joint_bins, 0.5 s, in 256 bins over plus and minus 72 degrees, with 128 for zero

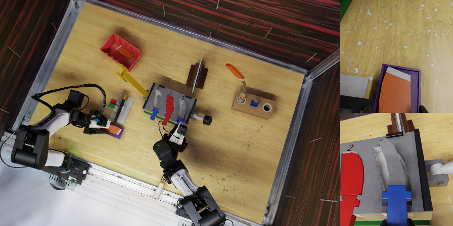R joints 51 90 28 25 41 39, 301 -97 87, 89 8 -45, -2 -98 -21, 18. L joints 4 86 31 -32 53 87, 208 187 51, 8 -80 -60, -99 -11 0, 43. Camera 69 -144 1469, 20 7 -98, 33 -94 0

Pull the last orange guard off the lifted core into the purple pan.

128 128 127 129 128 128 0 122 112 143 99 107 124 120
